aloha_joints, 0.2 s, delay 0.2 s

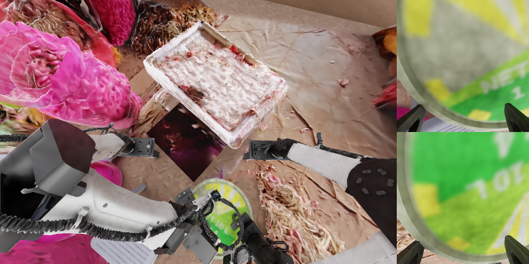R joints 157 112 66 -47 9 30, -286 -160 342, 10 13 -99, 79 60 16, 94. L joints -128 112 65 -34 2 -73, -234 24 340, -13 -10 -99, -82 -55 17, 94. Camera -82 1 896, 27 2 -96, 3 -100 -2
[-2.240, 1.948, 1.133, -0.592, 0.036, -1.268, 1.00, 2.744, 1.953, 1.155, -0.818, 0.158, 0.523, 1.00]

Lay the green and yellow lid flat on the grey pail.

[-2.241, 2.092, 1.104, -0.229, -0.030, -1.285, 1.00, 2.739, 2.108, 1.072, -0.622, 0.287, 0.577, 1.00]
